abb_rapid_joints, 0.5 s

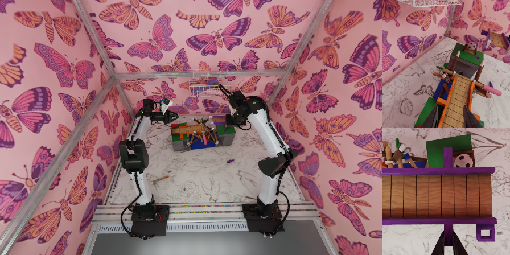R joints 23 112 135 -90 7 22, 391 -158 284, 38 4 -92, 0 -100 -4, 10. L joints 1 118 106 -35 66 30, 496 164 259, 30 -91 -29, -90 -37 24, 29. Camera -121 73 886, 64 0 -77, -2 -100 -1
T_ROB_R: MoveAbsJ [23.4,112.5,134.9,-90.4,6.9,22.1], vmax, fine, tool0;
T_ROB_R: g_MoveTo 9.6;
T_ROB_L: MoveAbsJ [1.3,117.6,106.0,-35.1,66.1,29.7], vmax, fine, tool0;
T_ROB_L: g_MoveTo 28.7;

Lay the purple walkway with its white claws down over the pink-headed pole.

T_ROB_R: MoveAbsJ [28.2,115.9,123.5,-71.9,12.3,18.9], vmax, fine, tool0;
T_ROB_R: g_MoveTo 0.0;
T_ROB_L: g_MoveTo 29.7;
